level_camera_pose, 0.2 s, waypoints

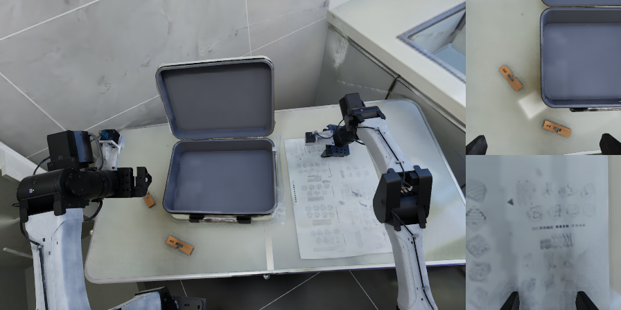R 199 853 506, -40 90 17, 3 -17 98, 48. L -338 565 288, 3 88 48, 100 -1 -6, 95. Camera 874, -12 85 51, 99 14 0
R550713376460590517503483598048 L416641322503588548600499494095

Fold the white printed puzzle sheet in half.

R548716369458591500504502600048
